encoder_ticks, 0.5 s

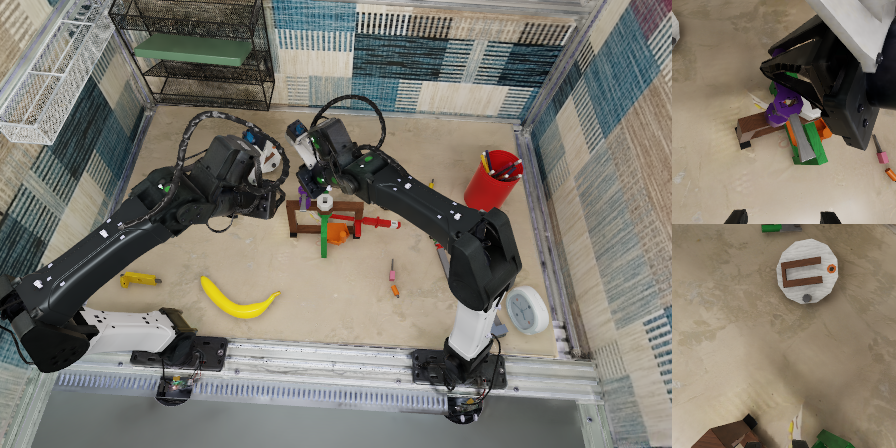R joints 45 103 89 -29 -2 -2, 361 57 206, 48 53 -70, 73 -68 0, 13. L joints -43 67 75 -55 -6 -28, 247 106 283, 56 -38 -74, -29 -92 26, 33. Camera -184 -28 946, 49 1 -87, 6 -100 2
2555,3225,3063,1715,2031,2021,13,1557,2809,2902,1420,1979,1727,33

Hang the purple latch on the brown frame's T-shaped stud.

2556,3225,3052,1727,2034,2022,0,1557,2809,2902,1420,1979,1727,33
